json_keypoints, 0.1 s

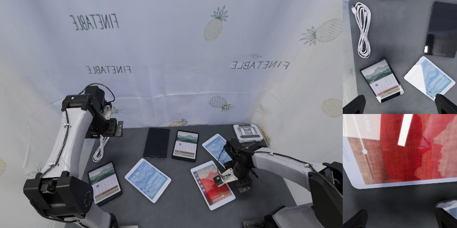R 192 -222 34, -2 -1 -100, 97 25 -2, 91. L 329 322 249, 23 1 -97, 1 -100 0, 92. Camera -76 54 812, 67 0 -74, -3 -100 -3
{"right": {"points": [194.7, -220.5, 154.2, 138.8, -236.2, 35.5, 245.9, -208.0, 33.0]}, "left": {"points": [301.8, 321.8, 366.0, 329.4, 266.5, 248.9, 328.7, 378.5, 249.4]}}

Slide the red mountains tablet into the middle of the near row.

{"right": {"points": [190.0, -221.8, 144.5, 137.3, -240.8, 24.5, 242.8, -203.1, 24.5]}, "left": {"points": [301.8, 321.8, 366.1, 329.4, 266.5, 249.0, 328.7, 378.5, 249.5]}}
